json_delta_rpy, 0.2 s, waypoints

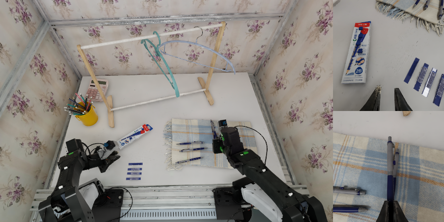R 247 -240 79, 67 10 -73, 13 -99 -2, 8. L 175 243 76, 42 -66 -62, -84 -55 1, 21. Camera -129 -7 923, 54 1 -84, -1 -100 -2

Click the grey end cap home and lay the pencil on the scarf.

{"right": {"position": {"x": 4.4, "y": -24.6, "z": -28.6}, "rotation": {"roll": -1.6, "pitch": -0.5, "yaw": -7.6}, "grip": 0.00}, "left": {"position": {"x": 0.1, "y": 0.0, "z": 0.1}, "grip": 0.24}}
